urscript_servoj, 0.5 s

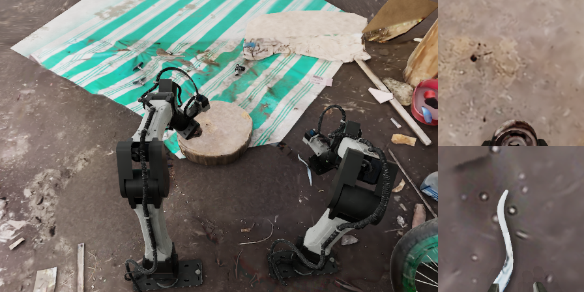R joints -29 97 56 -36 -17 -50, 313 -318 37, 33 15 -93, 39 -92 -1, 24. L joints -4 115 96 -55 26 45, 441 94 122, 22 -45 -86, -81 -58 9, 31. Camera -128 44 878, 55 -3 -83, -8 -100 -2
servoj([-0.5023, 1.6933, 0.9769, -0.6213, -0.2953, -0.8692]) # right
rq_move(190) # right
servoj([-0.0729, 2.0117, 1.6837, -0.9556, 0.4505, 0.7874]) # left
rq_move(172) # left

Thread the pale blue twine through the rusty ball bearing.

servoj([-0.4899, 1.7290, 0.9705, -0.5699, -0.3313, -0.8963]) # right
rq_move(189) # right
rq_move(255) # left
